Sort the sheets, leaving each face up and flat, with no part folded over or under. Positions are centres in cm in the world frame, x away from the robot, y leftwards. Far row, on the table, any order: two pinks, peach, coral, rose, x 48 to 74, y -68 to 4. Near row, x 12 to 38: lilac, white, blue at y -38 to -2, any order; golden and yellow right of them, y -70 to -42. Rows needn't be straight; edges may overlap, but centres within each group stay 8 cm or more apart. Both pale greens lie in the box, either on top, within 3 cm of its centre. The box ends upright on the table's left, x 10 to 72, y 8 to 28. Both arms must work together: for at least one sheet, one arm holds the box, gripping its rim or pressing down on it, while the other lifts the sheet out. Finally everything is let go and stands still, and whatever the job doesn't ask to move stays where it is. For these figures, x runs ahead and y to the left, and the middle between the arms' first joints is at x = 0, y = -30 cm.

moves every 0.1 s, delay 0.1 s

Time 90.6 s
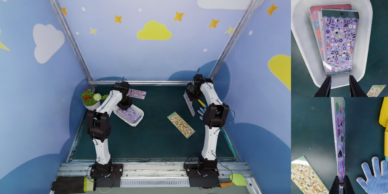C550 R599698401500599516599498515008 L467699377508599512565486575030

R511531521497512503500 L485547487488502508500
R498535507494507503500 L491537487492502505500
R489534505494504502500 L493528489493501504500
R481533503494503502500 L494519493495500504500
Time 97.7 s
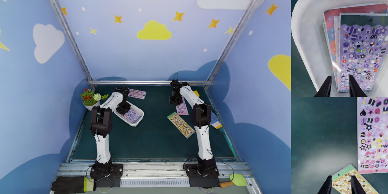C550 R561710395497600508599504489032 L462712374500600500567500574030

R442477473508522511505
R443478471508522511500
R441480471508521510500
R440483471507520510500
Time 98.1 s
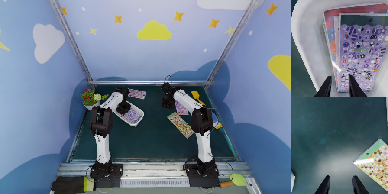C550 R542704383492599515596512473037 L462712374500600500567500574030

R440487472506519509500
R442491472506519508500
R444491472506519507506
R444491471506519507506
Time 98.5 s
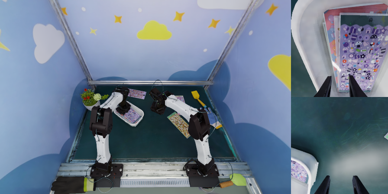C550 R519702371487597520589520459040 L462712374500600500567500574030

R445490473506519507500
R444489476507519507500
R452501490506516505500
R463519500503513502500
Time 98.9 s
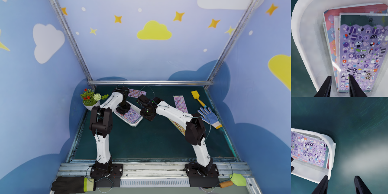C550 R502697361483595527582529451043 L462712374500600500567500574030

R482525506501509499500
R496519509501507498500
R500507508502504499500
R499501507503503500500
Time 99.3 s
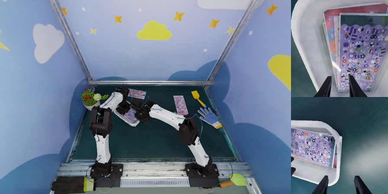C550 R495703359485595528578528445043 L462712374500600500567500574030

R499501507502502500500
R499501506
R499501505
R499503504
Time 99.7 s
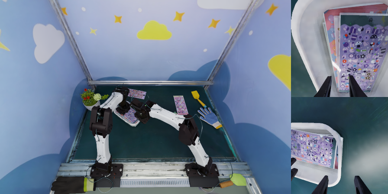C550 R495702360485594529577530444043 L462712374500600500567500574030

R500504503
R500504502
hold
hold
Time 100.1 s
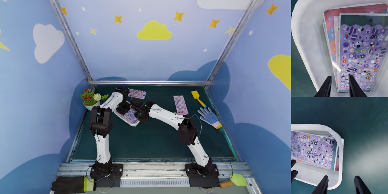C550 R494703361486594530577530444043 L462712374500600500567500574030

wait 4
R499506500498500497500 L500505500
R498513501496500495500 L501510500
R498519501495500493495 L501515501
R502524497494500491495 L501520500
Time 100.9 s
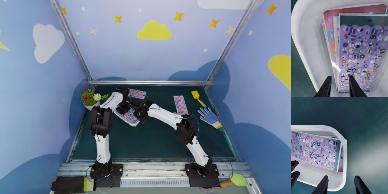C550 R492704363486594530577529444042 L462712374500600501567500574030

R505522495494500491495 L500520499
R504518495495500492495 L500519498
R504510495496499494495 L500518499
R505506495497499496495 L500518498
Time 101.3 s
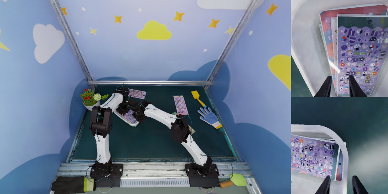C550 R491711364491596526579522443035 L462714375500600502567498574030

R505503494498499497495 L500517497497500501500
R505502494498500497495 L500516496497500501500
R505502494498500497495 L499516495496500501500
R504502495498500498495 L499516495496500501500
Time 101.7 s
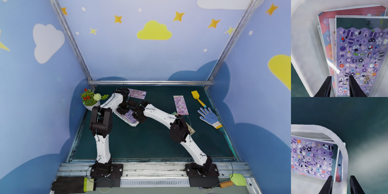C550 R492711364493597525579521442028 L462714375500600503567497574030

R503502496499499498495 L499516495496500501500
R501501497499499499495 L499515496496500501500
R501501497499500499495 L500512497
R501501498500500499495 L500506499
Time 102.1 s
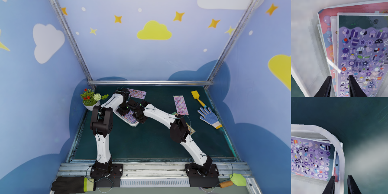C550 R493712363494597524579519442021 L462718374500600500567500574030

R500501499500500500495
R500501500500500500495
R500501500500500500495
hold
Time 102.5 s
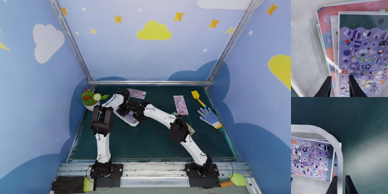C550 R493712363495597524579519442013 L462719374500600499567501574030

hold
hold
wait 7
R500499500500500500495
R500499500500500500495
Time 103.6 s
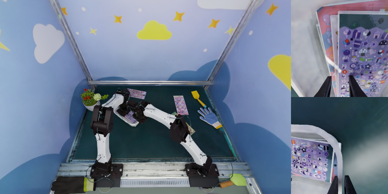C550 R493712363494597524579519442008 L462719374500600499567501574030

R501500499500500500495
R502500499500500500495
R502500499500500500495
R501500499500500500508
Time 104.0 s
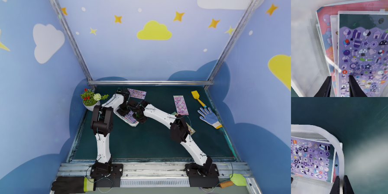C550 R493712363494597524579519442007 L462719374500600499567501574030

hold
hold
hold
hold
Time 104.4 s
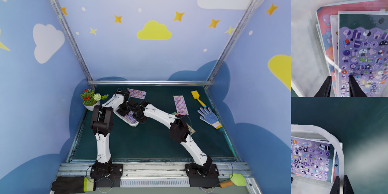C550 R493712363494597524579520442007 L462719374500600499567501574030

L500499500500499500494
L500499500501499500494
L500499500501500500494
hold
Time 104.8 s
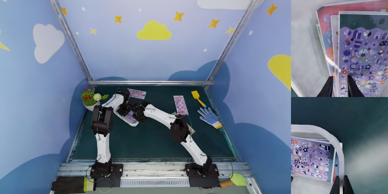C550 R493712363494597524579520442007 L462719374500600499567501574023

hold
hold
hold
hold
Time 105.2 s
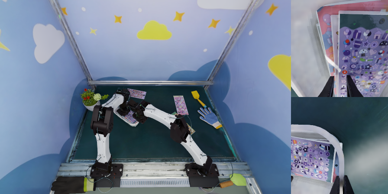C550 R493712363494597524579520442007 L462719374500600499567501574022

L500499500500500500494
L500499500501500500494
L500498501501500500495
hold
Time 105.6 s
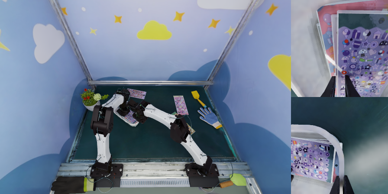C550 R493712363494597524579520442007 L462719374499600499567501574016

hold
hold
hold
hold
L500499501500500500495
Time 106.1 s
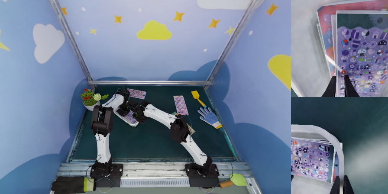C550 R493712363494597524579520442007 L462719374499600500567501574015

L500499501500500500495
hold
hold
hold
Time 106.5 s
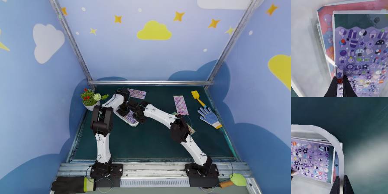C550 R493712363494597524579520442007 L462719374499600500567501574010

hold
L500499500500500500495
L500499500500500500495
L500499500500500500495
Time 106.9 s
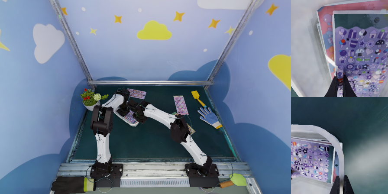C550 R493712363494597524579520442007 L462719374499600500567501574009

L500499500500500500495
L500500500500500500495
L500494500500500500504
L500489501
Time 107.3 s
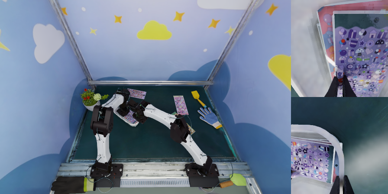C550 R493712363494597524579520442007 L462718374499600500567501574009

L501481504
L501475506
L501471508
L500472507
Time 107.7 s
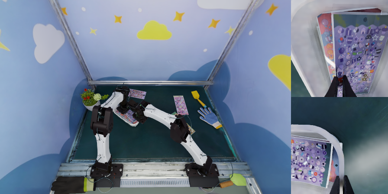C550 R493712363494597524579520442007 L463709378500600504567497574009

L499474505495500501500
L497480503493500501500
L496496497491500502500
L496509493490500502500
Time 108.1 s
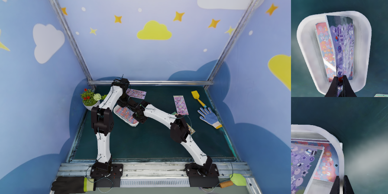C550 R493712363494597524579520442007 L464697383501600508567493574009

L496516490490500502500
L496518493492500502500
L497516496494500501500
L498514498495500501500
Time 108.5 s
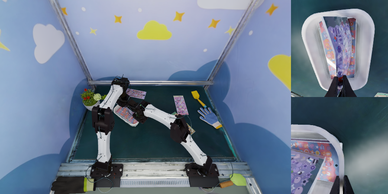C550 R493712363494597524579520442007 L464697381500600504567497574009

L498513498496500501500
L499510498497500500500
L499504499
L499502499
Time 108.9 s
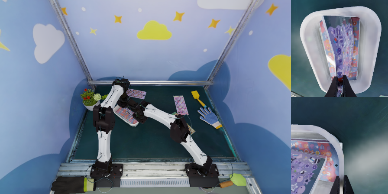C550 R493712363494597524579520442007 L463700381499600500567500574009

L499502499
L500502499
hold
hold
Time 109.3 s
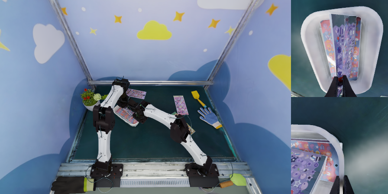C550 R493712363494597524579520442007 L463700381499600500567501574009

hold
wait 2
L497487502505499496500
L493475503509498492500
L490462509514496489500
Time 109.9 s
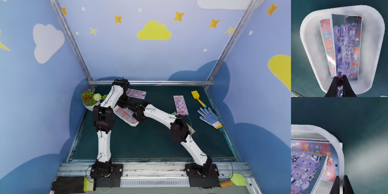C550 R493712363494597524579520442007 L462701380501600499566500575009

L490448516519495487500
L500451525520496488500
L507461533520497490500
L519474540517499491500
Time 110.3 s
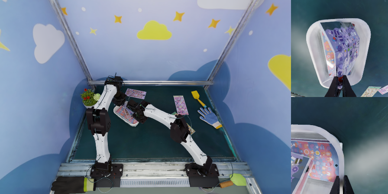C550 R493712363494597524579520442007 L459692383511599510561485578009

L527482543515499491500
L532490547514499491500
L535497546512498492500
L536497546512498492500
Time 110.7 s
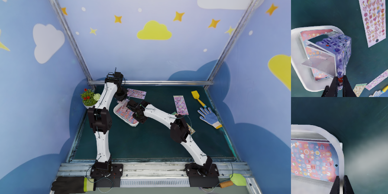C550 R493712363494597524579520442007 L464688394517596522560472575009

L537497549512498491500
R501500500499500499514 L538502550512498490500
R501500500499500499508 L536504547510498491500
R499499501500500500518 L534503540508497492500
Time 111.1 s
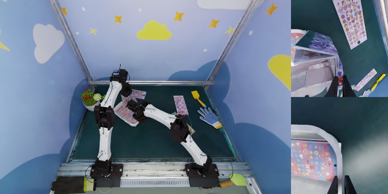C550 R494712362495597523579518442015 L473689408523592532557460572009

R495499504501500502512 L534500537508497492500
R495482501502499503510 L535498527508498493500
R495465499504498505500 L537498520506498494500
R514461491507489504500 L539500513505498494500
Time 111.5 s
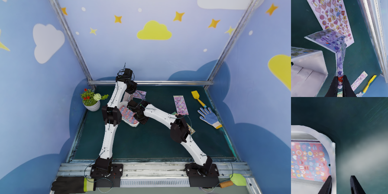C550 R496711361499598521580513441031 L482692419528588539554452570009

R531461484510479504500 L541500513506498495500
R545459481513470505500 L540505506504498496500
R540456490518465511500 L541504505505498496500
R531464501520463512500 L541503506506498497500
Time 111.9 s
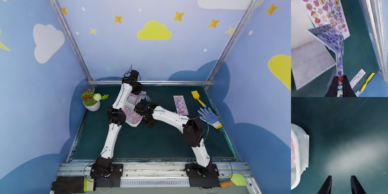C550 R513705348502598519590507457031 L494696420531587539553450569009

R526472506520462510500 L540502506507497497500
R513478513519460509500 L537503506507497497500
R504481515519458508500 L535504506507496497500
R497481518519457508500 L522506505506496498500
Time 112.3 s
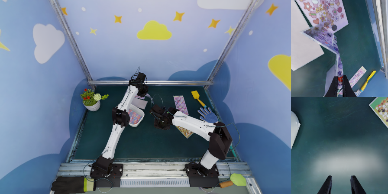C550 R530699344491596527599510496031 L508701418533586539553449568009

R494482517519457508500 L511509504502496501500
R487482517516468509500 L501508500502496501500
R487481517516468509496 L493508490497497504500
R488481518516465509500 L487506486496497505500
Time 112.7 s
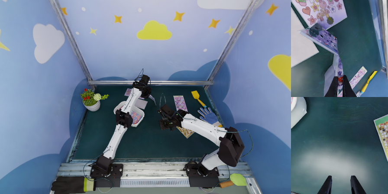C550 R534699344483594529596509526031 L511704418533586540553448567009

R494481517517461509500 L483514479492497508500
R494479517518458509500 L481518476490497509500
R492479516519456508500 L480522476491497509500
R491479515520455508500 L479525476491498509500
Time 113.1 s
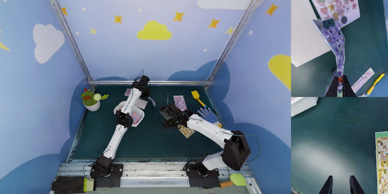C550 R539698345474593527583507555029 L508706413526591532555458572009

R488481513517466509500 L480528477492498509500
R484481512515477509500 L480528478493499508500
R481481512513486510500 L481528480495499507500
R481482512511491510500 L482528481496499507500
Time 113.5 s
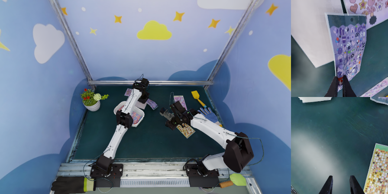C550 R542698346467591524565504576028 L503714406518596519557474578009

R482482513510494510500 L483526482498499506500
R483482513510495510500 L483524481499500506500
R485484513509497509500 L486516485502500504500
R488487511507498507500 L488512488503500503500
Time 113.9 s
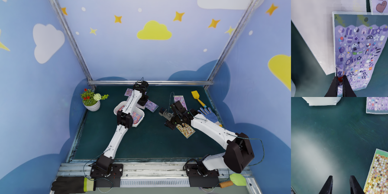C550 R539696346462589525560503580028 L500721403512599511558483579009

R491492509505499505500 L490510490504500502500
R495495507504500503500 L491509491505500501500
R497497505 L492507493506500500500
R499499503 L492506493506500500500
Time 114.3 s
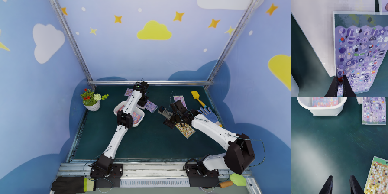C550 R537693348457585529559502581028 L499722401510599509559486580009

L493506494506499500500
L494505494506499499500
L495504494506500498500
R502501499 L496504494506500498500
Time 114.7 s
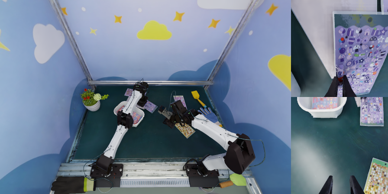C550 R537693349456585530559502581028 L498723401508599509559488580009

R502501500 L497504494506500497500
L497503494506500497500
L497503494506500497500
L497503494506500497500
L497503494506500497500
L497503494506500497500
L497503494506500497500
L497503494506500497500
L497503494507500497500
L497503494506500497500
L501496502501500499500
L502491504502500498500
L503483507504500497500
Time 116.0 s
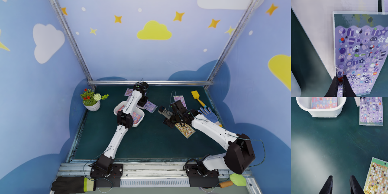C550 R537693349457585530559501581028 L498723401508599509559488580009

L503473510506500495500
L503461511508500494500
L504447512511500492500
L504438511513500490500
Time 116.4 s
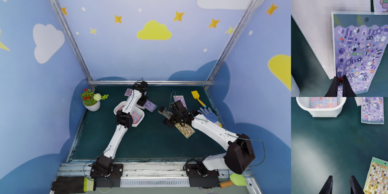C550 R537693349457585530559501581028 L498720404510599512559484579009

L503438506513500489500
L501440500512500489500
L498439493512501489500
L498435490515501488500
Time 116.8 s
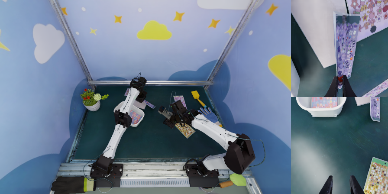C550 R537693349457585530559501581028 L497708406516596521556474578009

L497435487518501488500
L497442484519501488500
L497451481519501488500
L497461481519501488500
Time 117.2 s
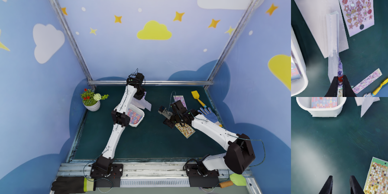C550 R537693349457585530559501581028 L495695404520595525555468577009

L497469482518500489500
L498474483517500490500
L498475483517500490500
L497477484517499491500
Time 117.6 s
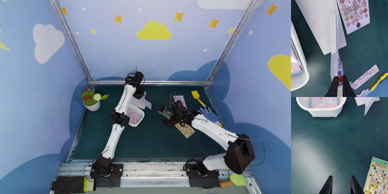C550 R537693349457585530559501581028 L495692403522594526555466576009

L496484485516499492500
L496494486514499493500
L495504487512498494500
L495508488512498495500
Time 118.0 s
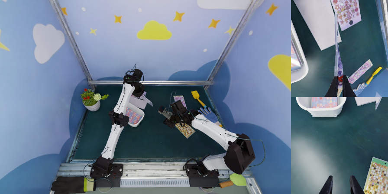C550 R537693349457585530559501581028 L496685403525592530555461574009

L495508488512498495500
L495508488512498495500
L495508488512498495500
L495508488512498495500
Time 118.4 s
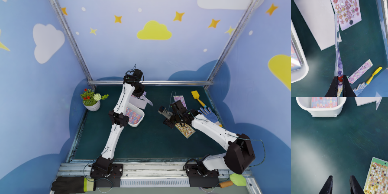C550 R537693349457585530559501581028 L496685403525592530555461574009

L495508488512498495500
L495507488512498495500
L495507488512498495500
L495507488512498495500
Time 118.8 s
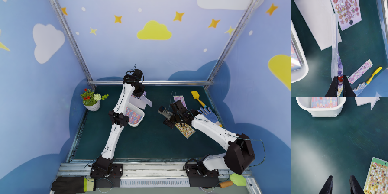C550 R537693349457585530559501581028 L496685403525592530555461574009

L495507488512498495500
L495507488512498495500
L495507488512498494500
L495506488512498494500
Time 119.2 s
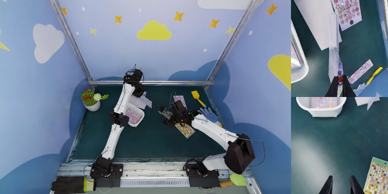C550 R537693349457585530559501581028 L496686403525592529555462574009

L495504488513498494500
L495502488513498494500
L495501488513498494500
L495501488513498494500
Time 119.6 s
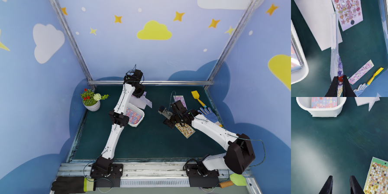C550 R537693349457585530559501581028 L496687403525593529555462574009

L495501488513498494500
L495501488513498494500
L495501488513498494500
L495501488513498494500
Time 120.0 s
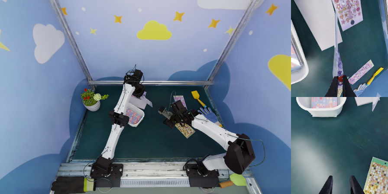C550 R537693349457585530559501581028 L496687403525593529555462574009

L495501488513498494500
L495502488513498494500
L495501488513498494500
L495501488513498494500
